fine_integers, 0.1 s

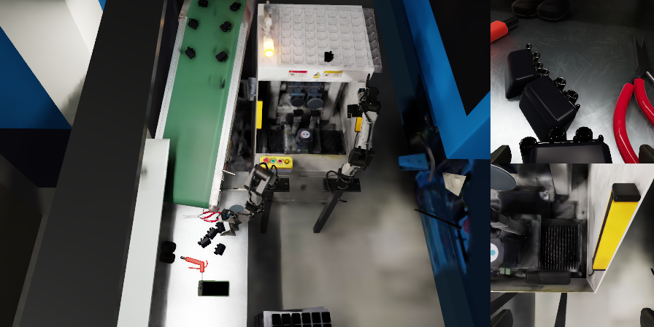R 279 -247 321, 48 -1 -88, 1 -100 2, 94. L -245 478 22, -23 89 -39, 97 25 1, 94. Camera -903 368 1954, 47 -1 -88, 0 -100 1
27892,-24719,32120,30305,213,7693,9399,-24500,47755,2234,-12664,-16444,-8494,9352

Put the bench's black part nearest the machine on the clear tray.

27890,-24713,32128,30305,214,7698,9400,-25425,47885,1454,-12334,-16850,-8226,9400
